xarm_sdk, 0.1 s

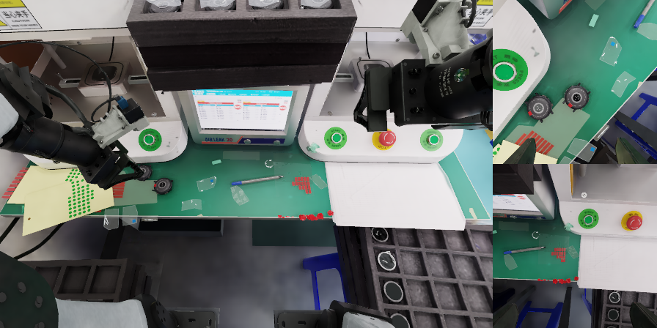R 277 -196 313, 48 2 -88, 5 -100 0, 92. L 293 242 144, 27 -34 -90, -74 -67 3, 67. Camera 55 4 548, 51 0 -86, 1 -100 0
right.set_servo_cartesian([277.1, -196.1, 312.7, -179.8, -28.4, 2.5])
right.set_gripper_position(850)
left.set_servo_cartesian([293.3, 242.2, 144.4, 177.8, -26.0, -46.6])
left.set_gripper_position(618)

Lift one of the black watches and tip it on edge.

left.set_servo_cartesian([300.1, 244.8, 105.4, 179.4, -28.1, -62.3])
left.set_gripper_position(608)
